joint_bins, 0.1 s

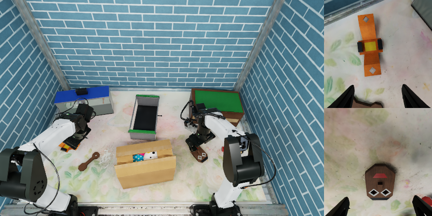R joints 10 98 70 -62 0 -24, 297 -254 69, -1 -1 -100, 56 -83 0, 89. L joints -7 88 62 -53 -29 -70, 310 349 106, 23 45 -86, 91 -42 2, 69. Camera -132 -48 875, 64 -2 -77, -1 -100 2

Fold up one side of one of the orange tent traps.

128 128 128 128 128 128 239 128 130 127 130 127 125 184
